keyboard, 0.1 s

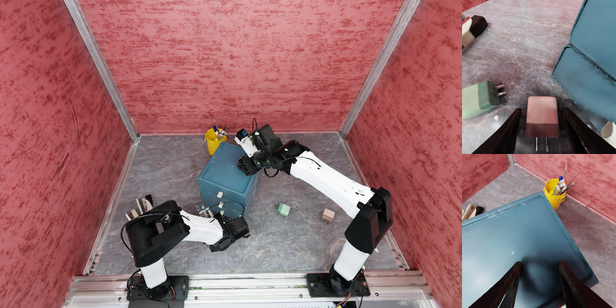R 52 645 507, -42 76 50, 76 -1 65, 54. L -103 859 371, -38 64 67, 85 -3 52, 60. Camera 880, 0 76 65, 100 0 0

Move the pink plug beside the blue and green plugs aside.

-
